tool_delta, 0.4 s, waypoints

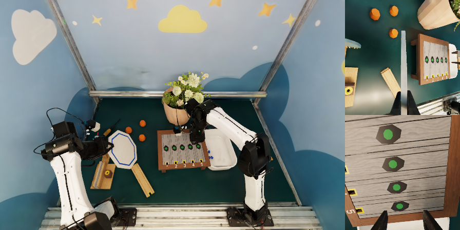R 124 744 458, -10 99 2, 3 -2 100, 48. L -256 640 354, 42 73 53, 84 -54 7, 6. Camera 890, 1 77 64, 100 -2 0

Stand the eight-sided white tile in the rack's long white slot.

R500500500500500500501 L472473464520491518494
